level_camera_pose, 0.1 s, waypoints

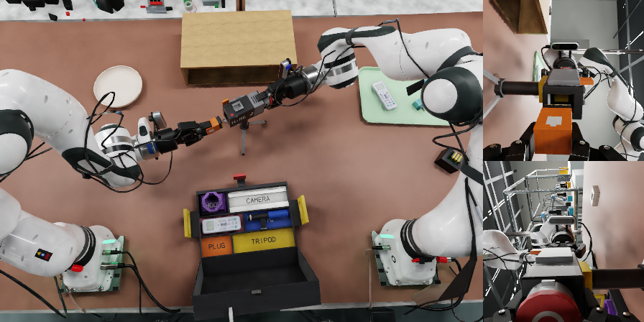R 53 859 505, -89 0 -46, 0 100 0, 63. L -113 865 416, 95 1 33, 1 -100 1, 39. Camera 1048, 0 94 33, 100 0 0
R513715376411500454500600500063 L472716354595501533501400501039

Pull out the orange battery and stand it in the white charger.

R513715376411500454500600500089 L471716354594501533501400500000
